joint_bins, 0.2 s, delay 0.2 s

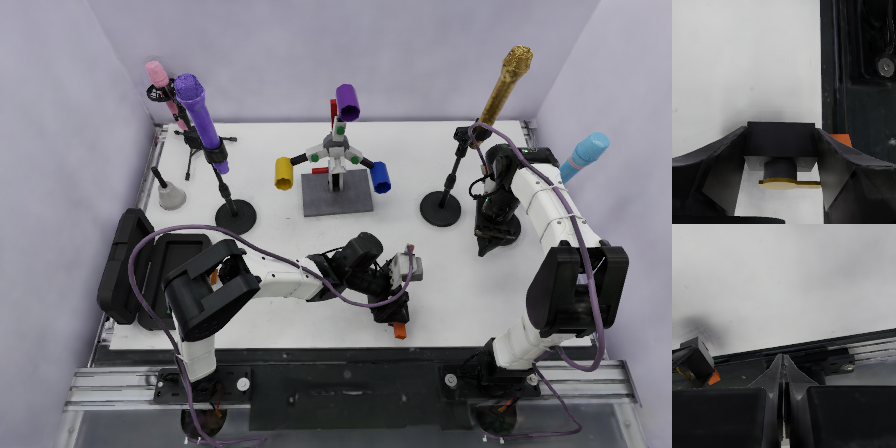R joints -1 94 79 -77 0 13, 250 -299 151, -1 0 -100, -23 -97 0, 0. L joints -60 107 55 15 33 4, 152 -127 71, -13 -85 -51, -96 -1 26, 60. Camera -157 12 948, 51 1 -86, -1 -100 -1

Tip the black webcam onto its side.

128 128 128 128 128 128 0 136 145 132 160 151 130 54
